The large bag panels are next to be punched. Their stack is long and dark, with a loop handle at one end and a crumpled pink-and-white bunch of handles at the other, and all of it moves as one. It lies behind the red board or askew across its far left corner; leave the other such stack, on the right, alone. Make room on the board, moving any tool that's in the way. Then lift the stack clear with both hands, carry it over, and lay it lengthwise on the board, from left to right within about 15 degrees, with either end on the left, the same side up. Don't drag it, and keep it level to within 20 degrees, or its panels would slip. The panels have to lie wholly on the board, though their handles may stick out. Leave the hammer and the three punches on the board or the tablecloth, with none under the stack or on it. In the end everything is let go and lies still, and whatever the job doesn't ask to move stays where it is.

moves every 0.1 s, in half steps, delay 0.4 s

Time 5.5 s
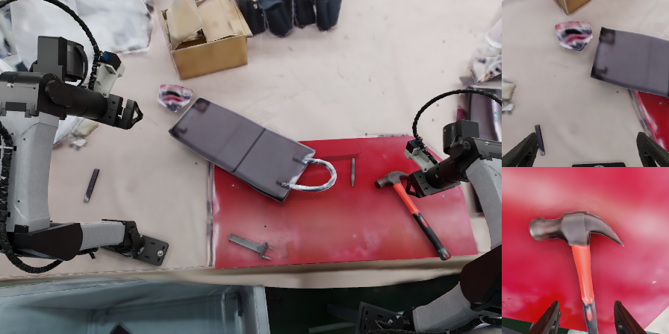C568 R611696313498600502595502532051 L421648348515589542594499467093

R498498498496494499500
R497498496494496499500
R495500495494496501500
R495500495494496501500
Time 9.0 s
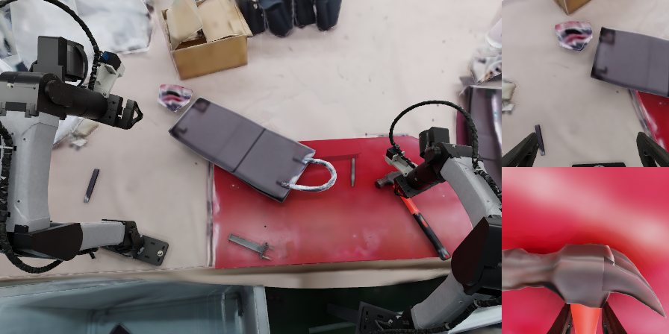C568 R609712316499600499591501541026 L421648348515589542594499467093

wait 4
R500484500
R500466500
R500436498
R499404496
R493396491
R485402478
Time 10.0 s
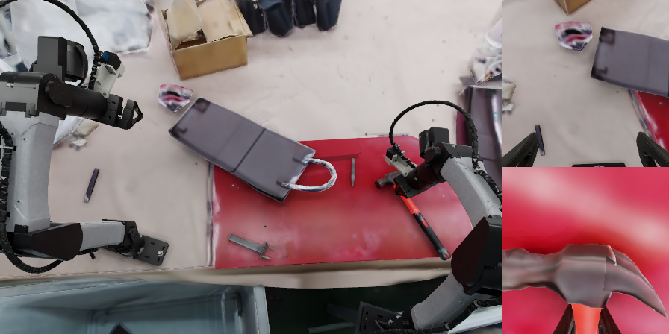C568 R609712316499600499591502541022 L421648348515589542594499467093

R481422466504488499490
R483432468504478499490
R486446470506468499490
R487458467504460499490
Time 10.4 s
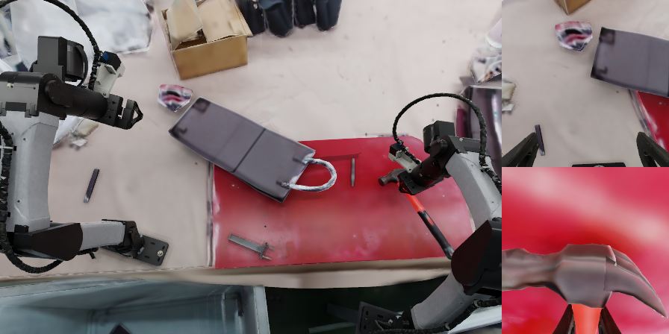C568 R609705316499600496591502541022 L421648348515589542594499467093

R480464456504454501490
R475462453508450501490
R465460440510440501490
R458460435512432502490
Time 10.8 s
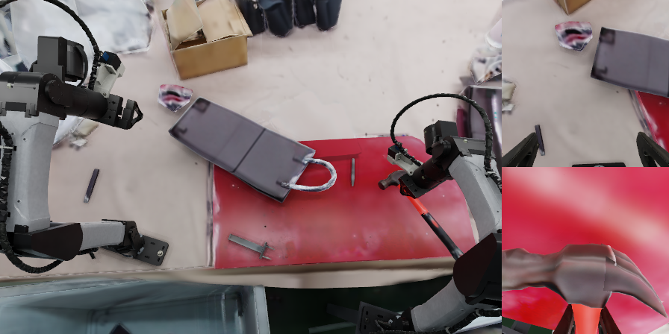C568 R607700312500600496587503550022 L421648348515589542594499467093

R458462435512428502490
R461466439510428503490
R467470452510434503490
R472474460510442503490
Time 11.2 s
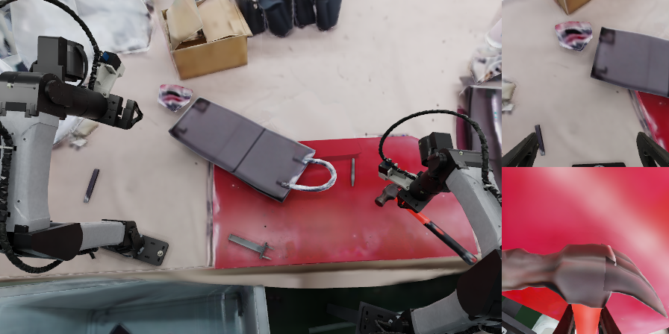C568 R602700302500600493572505569022 L421648348515589542594499467093

R477478469510444503490
R480480471508444503490
R482482476508450503490
R483482480508458503490
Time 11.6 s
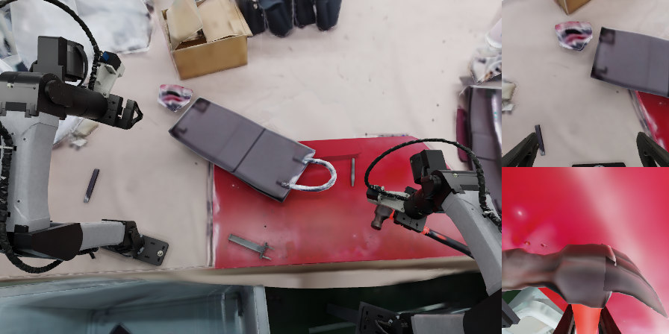C568 R596698292501600494545505589022 L421648348515589542594499467093

R482498476508472503490
R480512471508484501490
R485532478508492501490
R491542493508496501490
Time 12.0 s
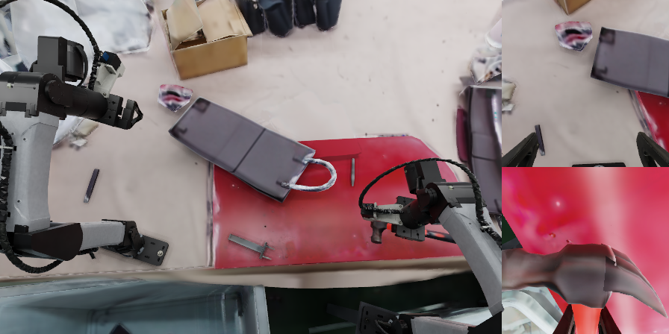C568 R593698287501600495521505598022 L421648348515589542594499467093

R497536510510500503490
R497528519512500502490
R497522519510500503490
R498520514508500503490
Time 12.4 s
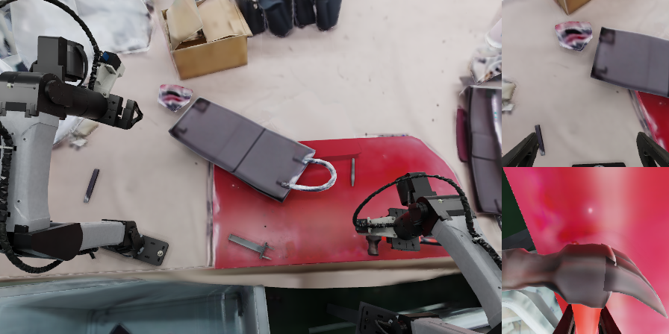C568 R590704281502600494511506599022 L421648348515589542594499467093

R497510510506500501490
R497500510
R497494508
R499492506
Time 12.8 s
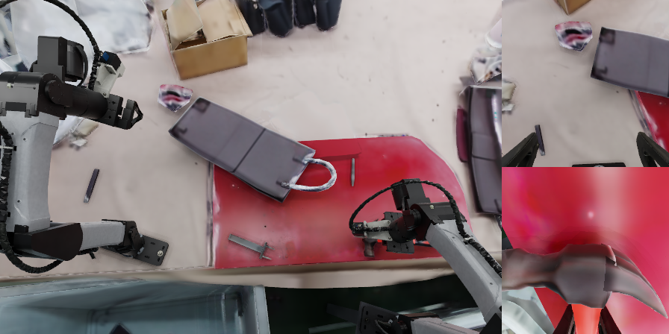C568 R590710281502600496511503599022 L421648348515589542594499467093

R498492502
R498492502
R498492502
R498492502
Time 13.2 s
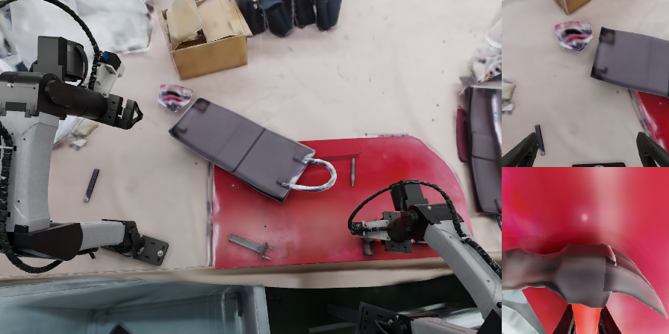C568 R590712282501600498511502599022 L421648348515589542594499467093

R498492502
R498492502
R498492502
R498492502
R498492502
R499494504
R499494504
R499496504
R501498504
hold
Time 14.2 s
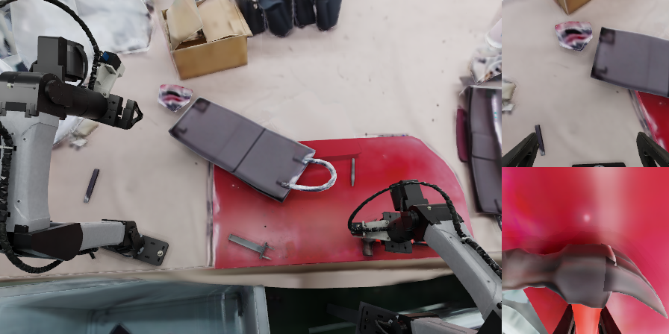C568 R590712282501600498511502599022 L421648348515589542594499467093

hold
hold
hold
R500500500500500502527
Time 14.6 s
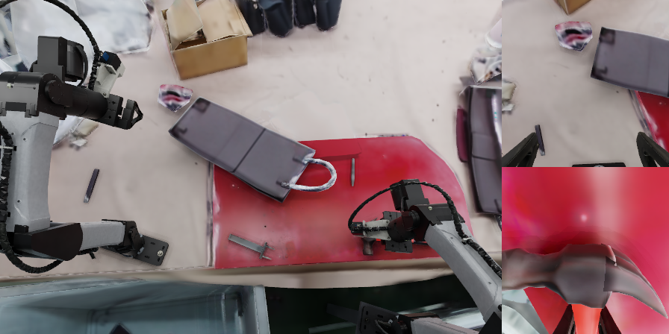C568 R590711282501600499511501599022 L421648348515589542594499467093

R500500500500500502527
R500500500500500502523
R499506496
R501510494
R501510492
R501510492
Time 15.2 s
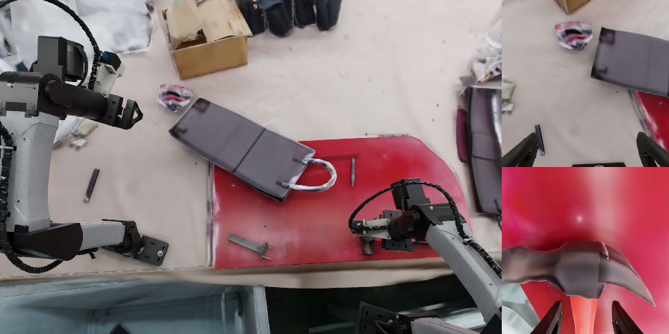C568 R590710283501600500511500599048 L421648348515589542594499467093

R501506492
R501502494
R501486494
R501470494
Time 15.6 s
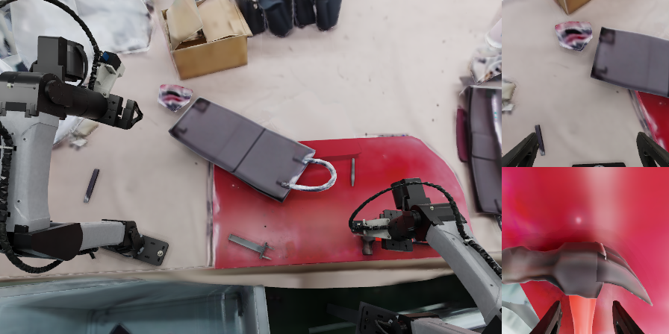C568 R590710283500600501510499599049 L421648348515589542594499467093

R500440500
R497416507
R495420519
R491438523498502498500
R492468517494518501500
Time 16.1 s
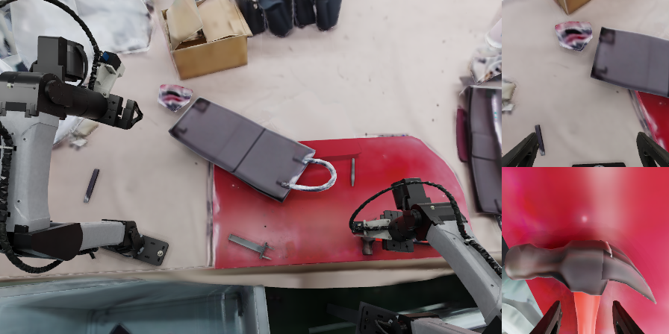C568 R590708283500600499510501599049 L421648348515589542594499467093

R494492511494532501500
R493502507496542503500
R492502513499548504500
R486502532503554506500
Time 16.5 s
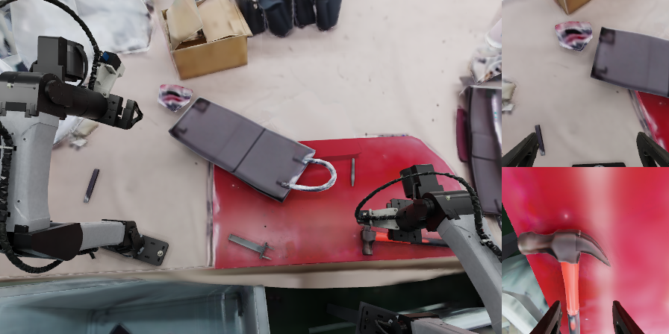C568 R589696288500600503511497599049 L421648348515589542594499467093

R483502549505558505500
R477502576509572507495
R470502597513586508495
R466504616516600510495
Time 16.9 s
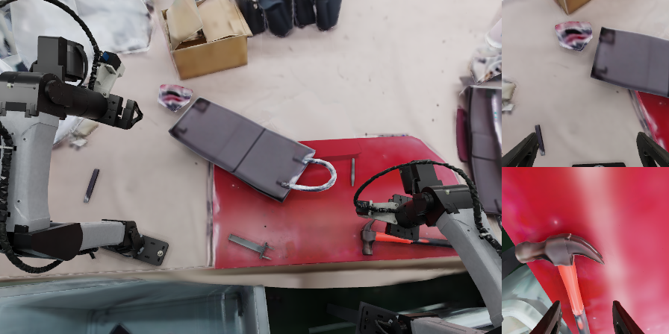C568 R589696289499600501528499596049 L421648348515589542594499467093

R463504625518612510500
R464504628518618510500
R466504626518620510500
R473504617517614508500
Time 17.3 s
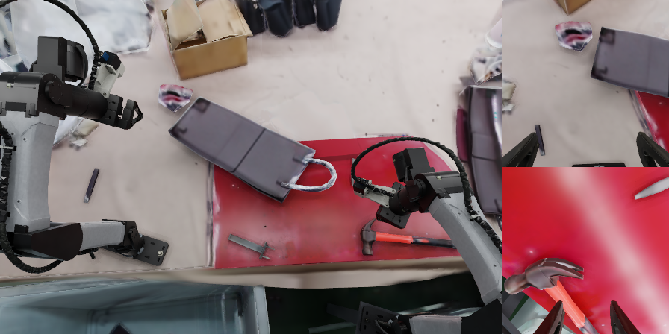C568 R586696299498600504558498581044 L421648348515589542594499467093

R477504606515606508500
R483504589513590504495
R487504577512578502495
R492504556510560501500
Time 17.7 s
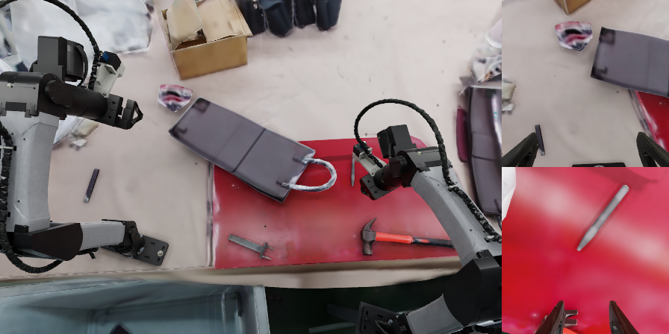C568 R580698317497599511591499541042 L421648348515589542594499467093

R496506541508546499500
R500504528506532497500
R501504522503520495500
R502504516503512495500
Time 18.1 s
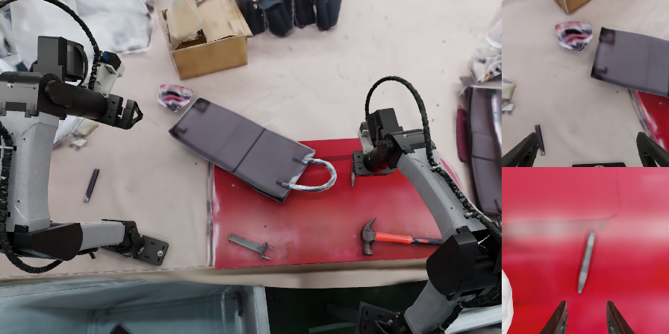C568 R576698329498599517600502501038 L421648348515589542594499467093

R502504514503508495500
R502506512503506493500
R502506512503504493500
R502504512503504495500
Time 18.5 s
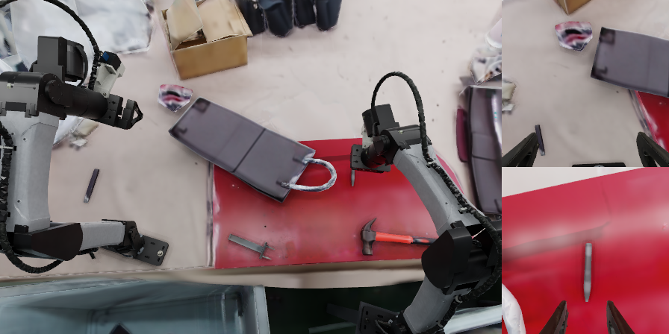C568 R575698332499598518599503487038 L421648348515589542594499467093

R501502510
R501498508
R501498506
R499498506
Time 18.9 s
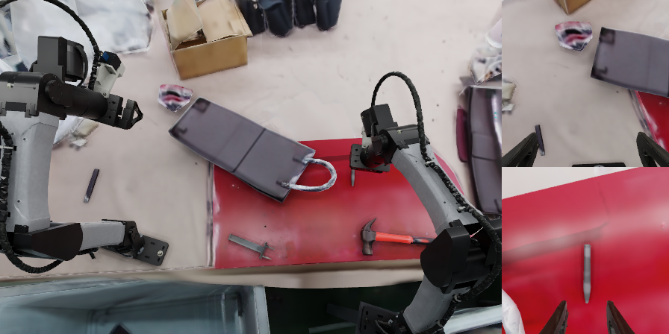C568 R575699332501598517599502485038 L421648348515589542594499467093

hold
hold
hold
hold
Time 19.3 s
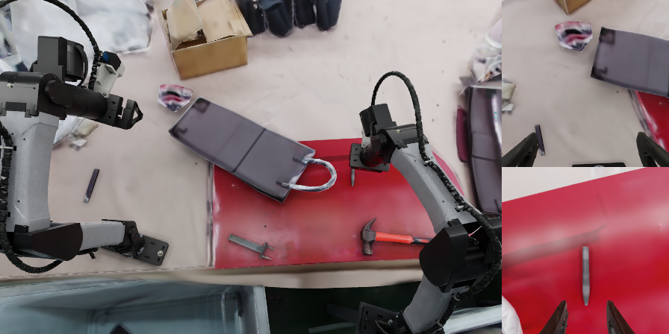C568 R576699333503598518599500483038 L421648348515589542594499467093

hold
R500516498
R500530498
R499552496
R501570490498498500500
R501566490
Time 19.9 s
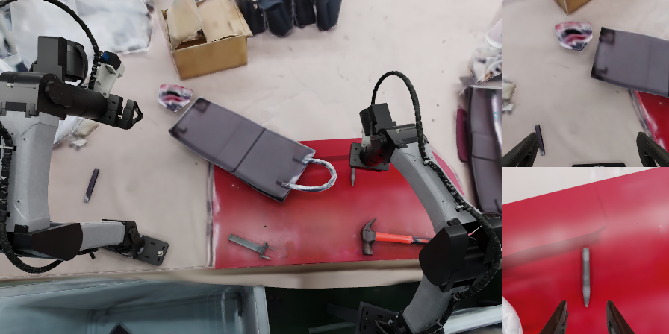C568 R576699334503598519599501483038 L421648348515589542594499467093

R499558494
R498542500
R498538500
R499528496
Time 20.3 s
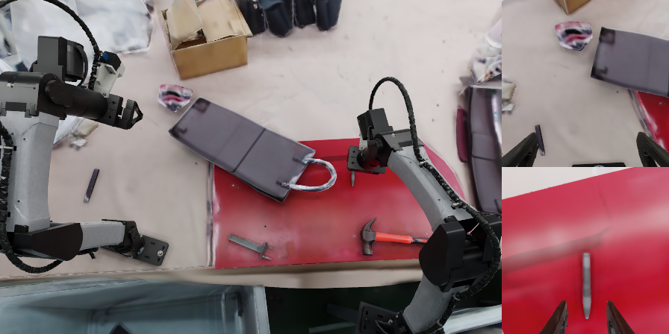C568 R576705333502598519599501483038 L421648348515589542594499467093

R499522492
R501516490
R500514488
R502516486494498499500
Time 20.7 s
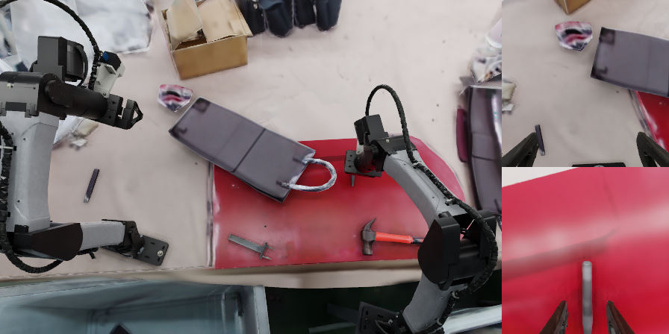C568 R576711334502598520599501483038 L421648348515589542594499467093

R502516486494498499500
R502514486494498499500
R501510490
R499504494
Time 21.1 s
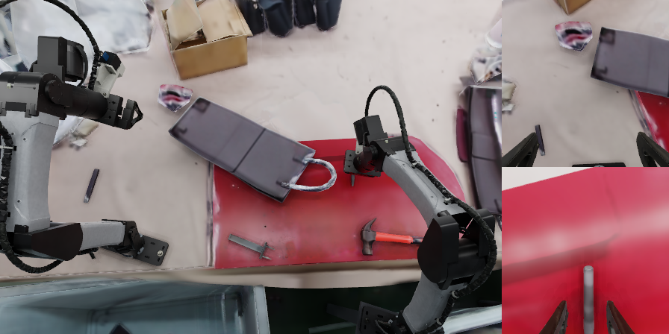C568 R575711335502598521599502483038 L421648348515589542594499467093

R499502496
R499502496
R499502496
hold
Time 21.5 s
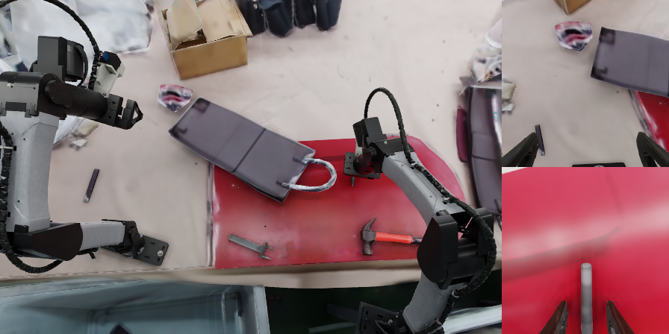C568 R576713333502598520599501484038 L421648348515589542594499467093

R500502498500500500462
R500502498500500500462
R500502498500500500486
R500502498498500500494
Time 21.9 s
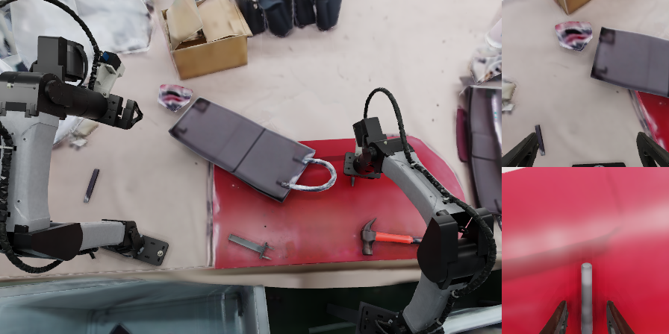C568 R576713333502598520599501484038 L421648348515589542594499467093

R500502498498500500494
R500502498498500502494
hold
hold
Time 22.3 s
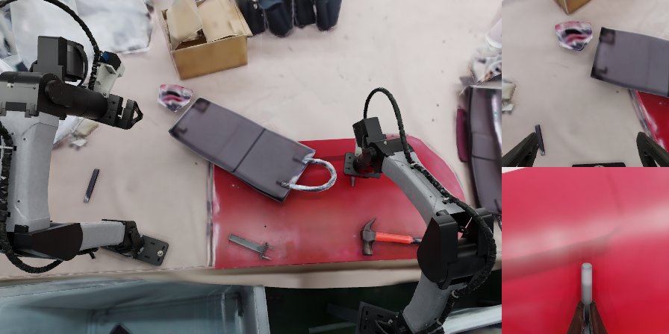C568 R576713333503598520599500484007 L421648348515589542594499467093

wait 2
R500486498
R500470498
R497440496
R497412496
R488404486
R479408469506500501494
R466426430506502501494
R456436407508504503494
R448452380508506501494
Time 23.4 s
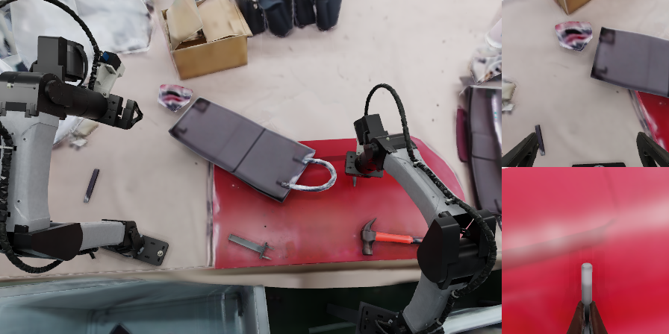C568 R576708332503599516599500485007 L421648348515589542594499467093

R444458377512508502494
R442464379514510502494
R441464385517512504494
R447468403517516504494
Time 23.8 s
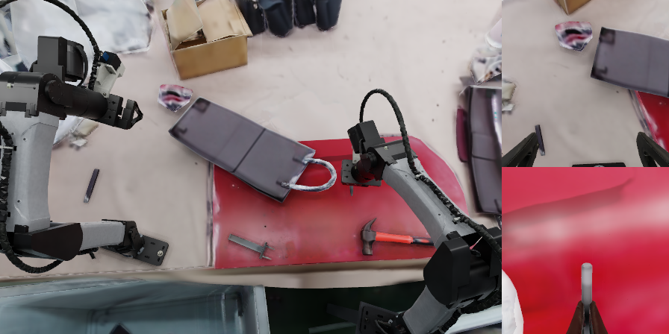C568 R569702320502599514599499488007 L421648348515589542594499467093

R455474414515516504494
R469492440515518504494
R480508456513518504494
R492526485513516504494
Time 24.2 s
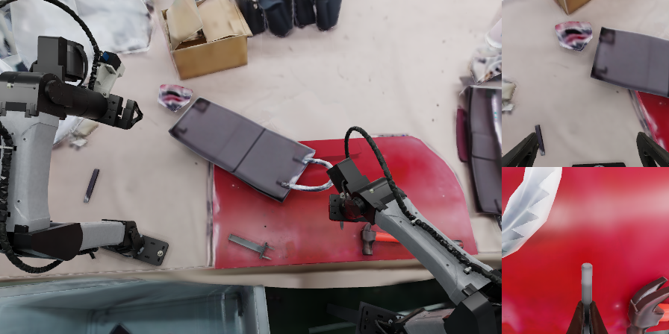C568 R558701295503599513600498492007 L421648348515589542594499467093

R497536505515514506494
R497528519515512508494
R493522523515510506494
R492514525515508506494
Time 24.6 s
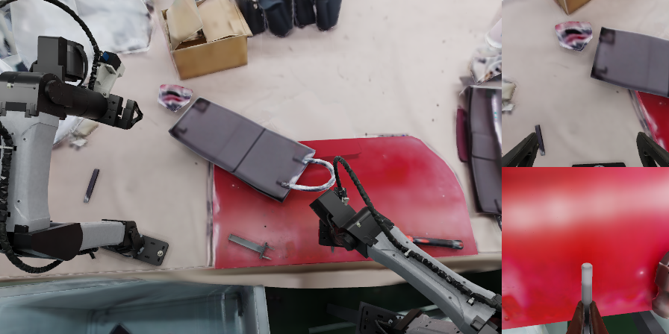C568 R552704282504599513599497490007 L421648348515589542594499467093

R493514523513506504494
R497506519511506505494
R497496519510506503494
R500496514508506503494
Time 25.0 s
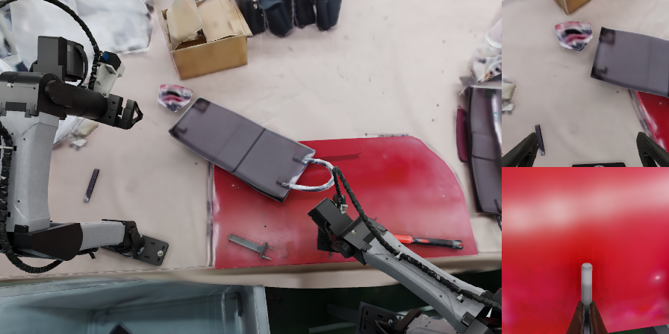C568 R552711281504599515599498487007 L421648348515589542594499467093

R501494510506506501494
R501494510506506501494
R503494508506506501494
R503494508506504501494
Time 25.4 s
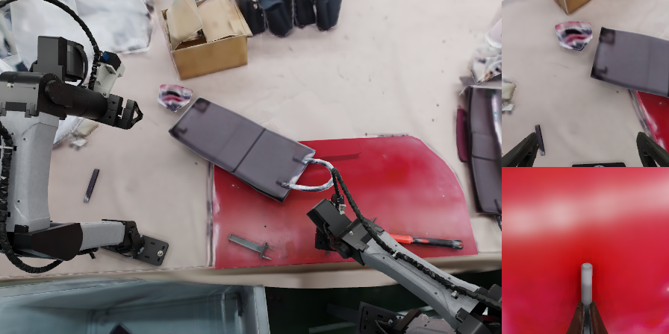C568 R551713282502599517599500487007 L421648348515589542594499467093

R503494506
R503494504
R502494502
R500494502
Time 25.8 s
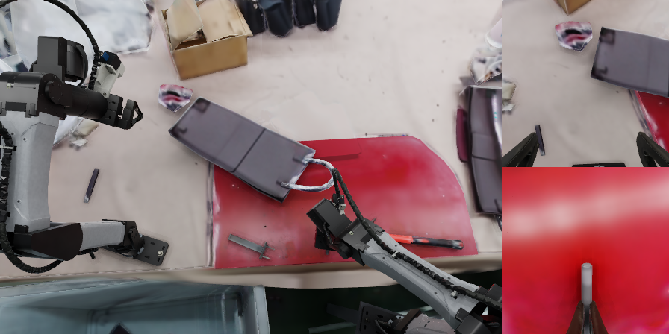C568 R551713283502598518599500485007 L421648348515589542594499467093

R500494502
R500494502
R500494502
R500496502
